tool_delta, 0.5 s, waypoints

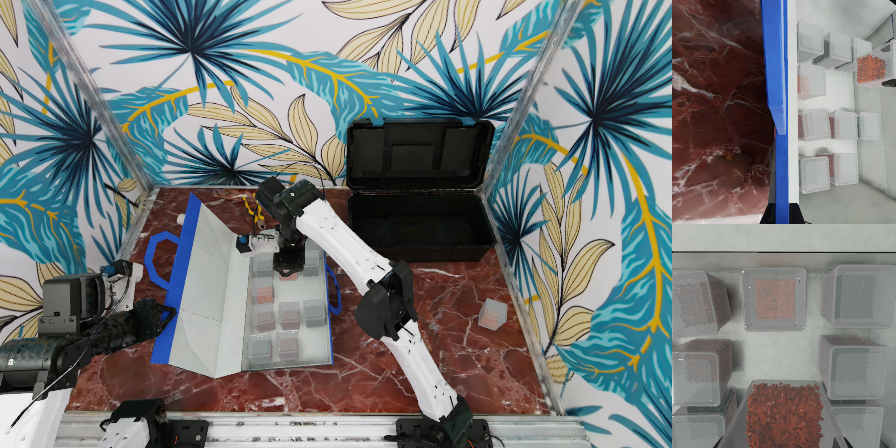R -114 722 449, -22 98 2, -7 -4 100, 50. L -315 639 286, 34 73 60, 88 -47 7, 5. Camera 884, 1 78 62, 100 -1 0

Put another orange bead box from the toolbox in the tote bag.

R496504555503498500489 L500500500500500500495
